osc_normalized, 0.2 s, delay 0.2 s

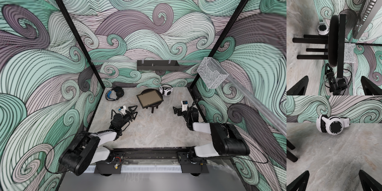R 389 -280 102, 90 21 -37, 20 -98 -8, 88. L 314 115 177, 75 -66 -6, 6 -3 100, 88. Camera -54 57 795, 65 0 -76, 0 -100 0

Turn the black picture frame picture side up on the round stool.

[0.000, 0.000, 0.000, 0.000, 0.000, 0.000, -1.00, -0.001, -0.001, 0.005, 0.001, -0.006, -0.003, -1.00]
